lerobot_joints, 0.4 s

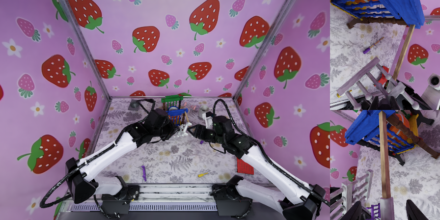R joints 34 57 52 -29 -14 49, 250 -90 256, 54 65 -54, 12 -69 -71, 55. L joints -47 75 72 -34 7 -84, 250 0 281, 43 -67 -60, 32 -50 80, 14. Camera -124 55 882, 64 0 -77, 0 -100 -1
{"right_j1.pos": 34.0, "right_j2.pos": 57.4, "right_j3.pos": 52.4, "right_j4.pos": -28.8, "right_j5.pos": -13.7, "right_j6.pos": 48.9, "right_grip.pos": 58, "left_j1.pos": -47.2, "left_j2.pos": 75.3, "left_j3.pos": 71.8, "left_j4.pos": -33.6, "left_j5.pos": 6.7, "left_j6.pos": -83.8, "left_grip.pos": 14}

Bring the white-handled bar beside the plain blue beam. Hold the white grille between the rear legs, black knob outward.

{"right_j1.pos": 32.1, "right_j2.pos": 53.2, "right_j3.pos": 53.9, "right_j4.pos": -34.9, "right_j5.pos": -15.3, "right_j6.pos": 47.7, "right_grip.pos": 60, "left_j1.pos": -45.9, "left_j2.pos": 75.3, "left_j3.pos": 73.6, "left_j4.pos": -36.9, "left_j5.pos": 8.2, "left_j6.pos": -78.5, "left_grip.pos": 0}
